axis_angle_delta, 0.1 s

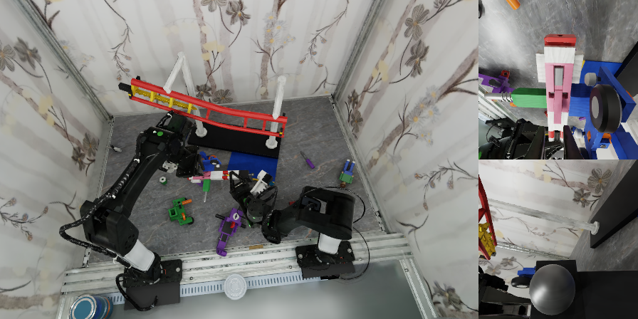R 270 -8 169, 94 33 1, 10 -23 -97, 19. L 285 103 200, 4 -39 -92, 98 -17 11, 18. Camera -129 -4 961, 50 -3 -86, -10 -99 -2

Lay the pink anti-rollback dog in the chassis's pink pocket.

right position: 0.0 0.0 -0.5; rotation: -0.91 0.35 0.23 1.2; gripper: 0.4
left position: -0.2 0.2 1.2; rotation: -0.50 -0.80 -0.32 1.9; gripper: 1.7
